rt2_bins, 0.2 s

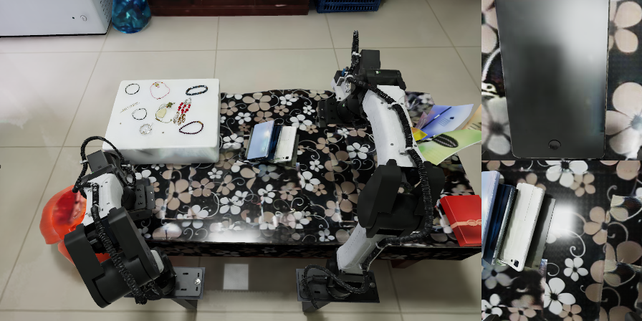R 389 -224 210, 37 16 -92, 9 -99 -14, 76. L 200 338 52, 21 4 -98, 22 -98 0, 93. Camera -146 3 852, 54 3 -84, 2 -100 -2

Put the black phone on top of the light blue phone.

0 128 128 128 128 128 128 45 129 128 124 126 129 128 1
